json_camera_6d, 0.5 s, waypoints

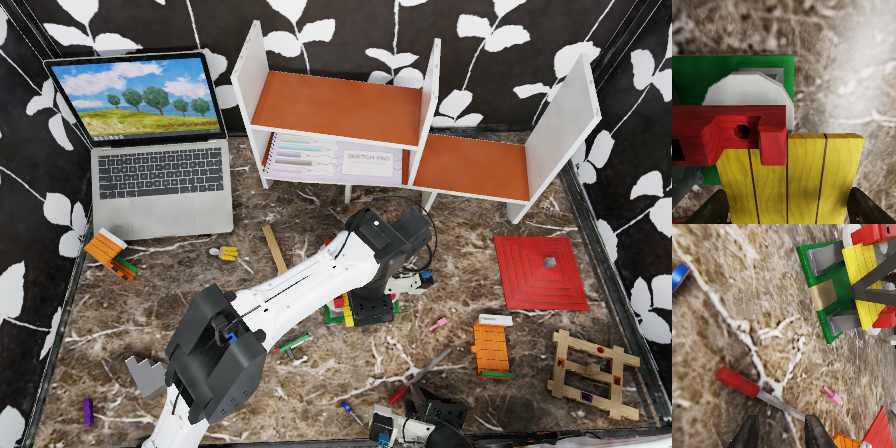R 130 290 687, -29 -28 92, 26 -94 -20, 31. L 54 143 758, 0 49 87, 16 86 -48, 75. Camera 818, 1 -49 -87
{"right": {"position": [0.130, 0.290, 0.687], "rotation": [-0.921, -0.181, -0.346, 0.261, -0.944, -0.202], "gripper": 0.031}, "left": {"position": [0.054, 0.143, 0.758], "rotation": [0.987, -0.143, 0.075, 0.161, 0.861, -0.483], "gripper": 0.075}}

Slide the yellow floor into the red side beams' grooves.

{"right": {"position": [0.131, 0.290, 0.688], "rotation": [-0.921, -0.181, -0.345, 0.260, -0.944, -0.201], "gripper": 0.031}, "left": {"position": [0.047, 0.105, 0.778], "rotation": [0.989, -0.129, 0.070, 0.147, 0.862, -0.485], "gripper": 0.061}}
